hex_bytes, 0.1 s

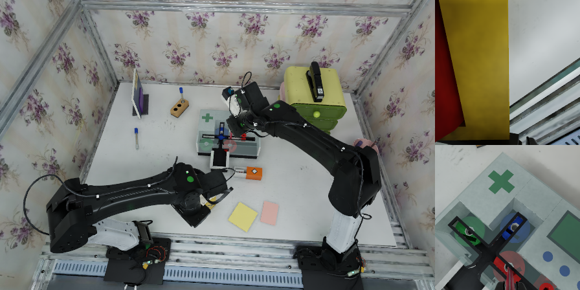R 56 695 541, -37 78 51, 80 -1 60, 6. L -73 790 248, -1 100 -1, 72 0 -70, 31. Camera 885, 0 84 54, 100 -1 0

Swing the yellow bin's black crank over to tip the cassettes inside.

7ED7FE81E7FE7F2805FFF7FA7F277B800800800AC0
